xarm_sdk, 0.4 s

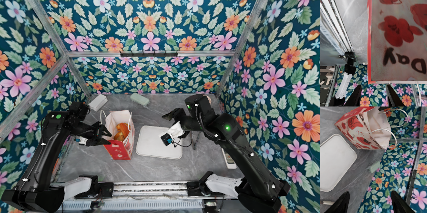R 197 -91 387, 41 66 -63, 48 43 77, 62. L 178 191 278, 6 -59 -80, 100 9 1, 38. Camera -115 -55 884, 63 -1 -77, -1 -100 0
right.set_servo_cartesian([197.1, -90.7, 387.0, 129.4, -8.1, 141.4])
right.set_gripper_position(566)
left.set_servo_cartesian([178.4, 191.1, 278.4, 179.1, 36.5, 94.4])
left.set_gripper_position(347)

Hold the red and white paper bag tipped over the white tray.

left.set_servo_cartesian([180.4, 178.4, 250.0, 180.3, 36.6, 92.9])
left.set_gripper_position(257)
